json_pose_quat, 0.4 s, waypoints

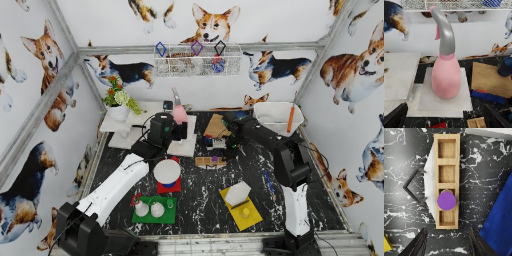R 389 -88 68, 1 29 -96, 100 -2 1, 53. L 401 137 303, 91 -16 -39, -18 -98 0, 91. Camera -129 67 884, 65 -1 -76, -3 -100 -1
{"right": {"position": [0.389, -0.088, 0.068], "rotation": [0.101, -0.706, -0.693, -0.108], "gripper": 0.053}, "left": {"position": [0.401, 0.137, 0.303], "rotation": [0.050, 0.830, -0.075, 0.550], "gripper": 0.091}}

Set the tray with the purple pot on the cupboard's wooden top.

{"right": {"position": [0.385, -0.081, 0.041], "rotation": [0.109, -0.706, -0.691, -0.110]}, "left": {"position": [0.402, 0.136, 0.303], "rotation": [0.045, 0.830, -0.075, 0.551]}}
